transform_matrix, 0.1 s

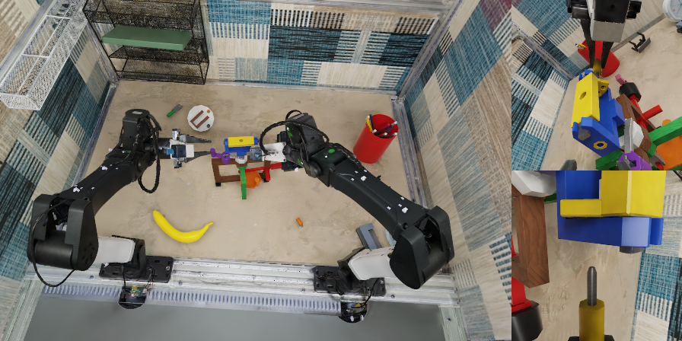R 323 -82 207, 63 36 -68, 70 10 71, 12. L 284 117 232, 20 -97 -16, -78 -6 -62, 24. Camera -184 -28 946, 49 1 -87, 6 -100 2
right matrix: -0.327 0.701 0.634 0.323 0.926 0.101 0.365 -0.082 0.191 0.706 -0.682 0.207; gripper: 0.012
left matrix: -0.591 -0.782 0.198 0.284 -0.246 -0.059 -0.967 0.117 0.768 -0.621 -0.158 0.232; gripper: 0.024

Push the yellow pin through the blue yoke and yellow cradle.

right matrix: -0.308 0.709 0.635 0.324 0.933 0.093 0.349 -0.078 0.188 0.699 -0.690 0.206; gripper: 0.000
left matrix: -0.592 -0.781 0.199 0.284 -0.246 -0.059 -0.967 0.117 0.767 -0.622 -0.157 0.232
